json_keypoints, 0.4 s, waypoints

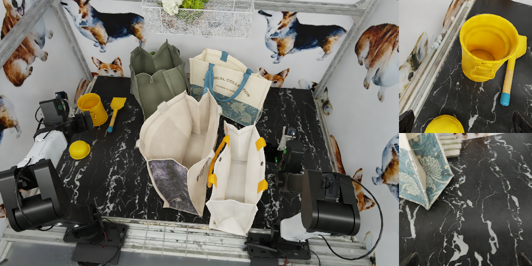R 365 -323 69, 88 0 -47, -6 -99 -11, 94. L 361 450 147, 71 25 -65, 34 -94 1, 93. Camera -166 -35 884, 57 2 -82, 6 -100 2
{"right": {"points": [258.8, -323.2, 124.6, 368.3, -266.7, 74.9, 361.6, -379.8, 62.5]}, "left": {"points": [275.5, 419.7, 225.5, 380.0, 396.4, 147.3, 342.1, 502.9, 146.6]}}

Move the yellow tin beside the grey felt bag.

{"right": {"points": [258.8, -323.2, 124.7, 368.3, -266.7, 75.1, 361.7, -379.8, 62.6]}, "left": {"points": [324.6, 407.3, 214.6, 439.0, 382.6, 151.8, 406.1, 491.7, 152.3]}}
